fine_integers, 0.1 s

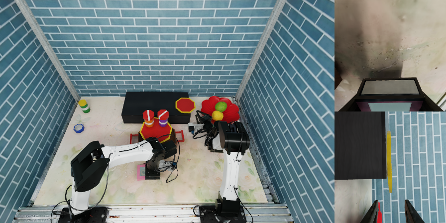R 517 -255 95, 89 46 0, 1 -2 100, 36. L 186 13 52, 1 12 -99, -100 -5 -2, 70. Camera -120 -52 890, 64 -2 -77, -1 -100 1
51713,-25492,9468,9540,15495,15681,3581,18566,1255,5235,-22090,20912,1113,6970

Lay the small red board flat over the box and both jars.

51713,-25492,9462,9533,15496,15677,3586,19776,569,10281,-24150,18640,-2938,5742
